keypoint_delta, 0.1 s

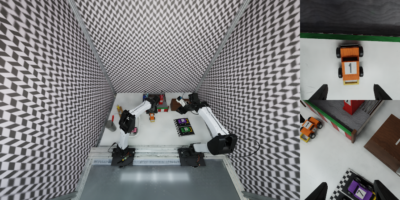R 275 678 443, -37 82 43, 76 1 64, 63. L 12 783 470, 3 97 22, 100 -5 5, 64. Camera 896, -1 77 63, 100 1 0

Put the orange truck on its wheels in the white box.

R500500500496500497503500503 L505503507493506491484498487
